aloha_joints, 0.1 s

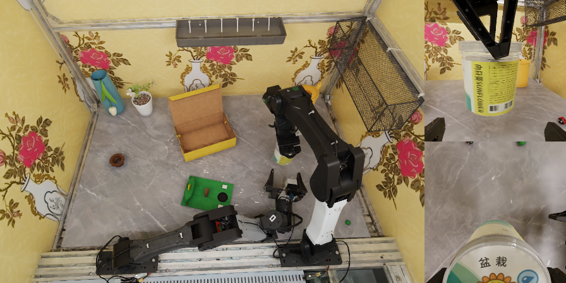R joints 15 108 105 -91 15 106, 331 -260 184, -1 -28 -96, -100 0 1, 80. L joints -80 164 111 85 -65 30, 253 -252 113, 96 -19 21, -19 -98 -2, 87. Camera -122 11 919, 55 0 -84, -3 -100 -2
[-1.403, 2.868, 1.940, 1.477, -1.142, 0.531, 0.98, 0.263, 1.891, 1.827, -1.589, 0.266, 1.853, 0.90]

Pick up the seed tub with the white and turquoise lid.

[-1.403, 2.868, 1.941, 1.477, -1.142, 0.531, 0.99, 0.268, 1.853, 1.807, -1.642, 0.291, 1.907, 0.82]
